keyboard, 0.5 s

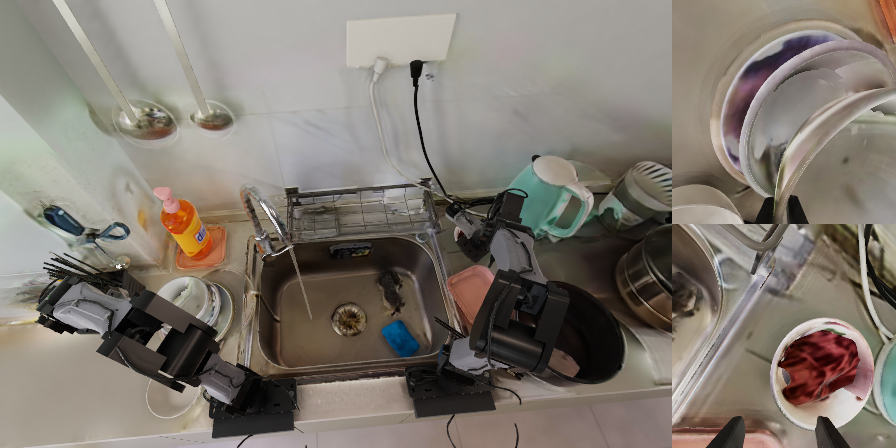R 337 791 489, 0 86 51, 77 -32 55, 45. L -430 772 269, 20 94 29, 56 -35 75, 9. Camera 902, -2 82 57, 100 3 0

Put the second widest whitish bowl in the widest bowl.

R> a1 f1 L> x9
